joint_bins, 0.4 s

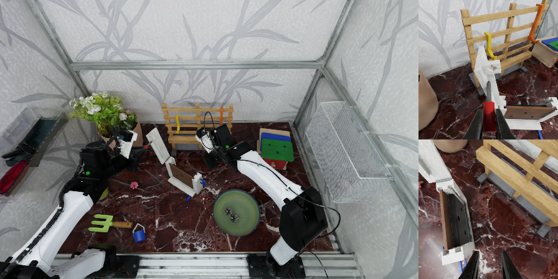R joints 33 94 80 -38 -8 -9, 365 -51 206, 47 44 -76, 69 -73 0, 23. L joints -6 63 49 -10 23 9, 350 195 270, 79 -49 -37, -52 -85 1, 12. Camera -111 -71 898, 63 1 -78, 0 -100 -1

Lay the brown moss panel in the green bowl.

145 136 122 144 125 124 61 133 130 128 128 133 130 0
